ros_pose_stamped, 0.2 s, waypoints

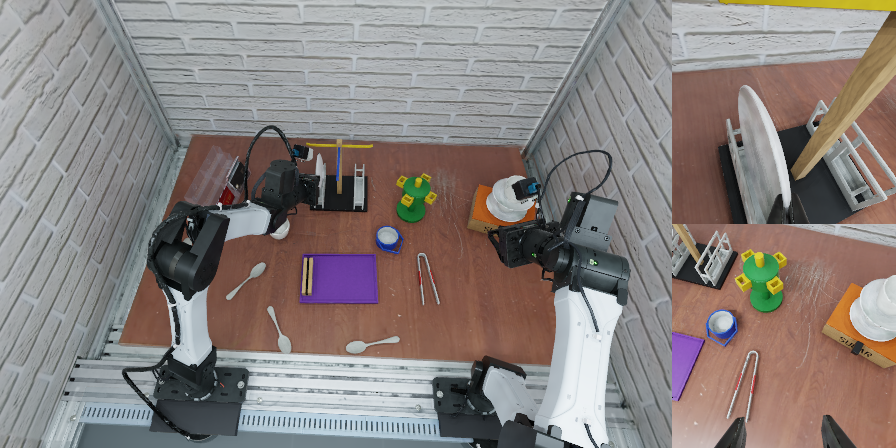R 252 -310 290, 68 21 -70, 29 -96 -1, 45. L 509 85 124, 79 -43 -43, -38 -90 20, 4. Camera -150 -5 932, 54 3 -84, 4 -100 -1
right_pose: {position: {x: 0.2515, y: -0.3097, z: 0.2904}, orientation: {x: -0.912, y: -0.135, z: -0.382, w: 0.060}}
right_gripper: {position: 0.0453}
left_pose: {position: {x: 0.5086, y: 0.0849, z: 0.1235}, orientation: {x: 0.839, y: -0.117, z: 0.499, w: 0.186}}
left_gripper: {position: 0.0041}

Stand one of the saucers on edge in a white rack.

right_pose: {position: {x: 0.2519, y: -0.3091, z: 0.2903}, orientation: {x: -0.913, y: -0.135, z: -0.381, w: 0.061}}
right_gripper: {position: 0.0449}
left_pose: {position: {x: 0.5085, y: 0.0872, z: 0.0973}, orientation: {x: 0.844, y: -0.115, z: 0.489, w: 0.188}}
left_gripper: {position: 0.0000}
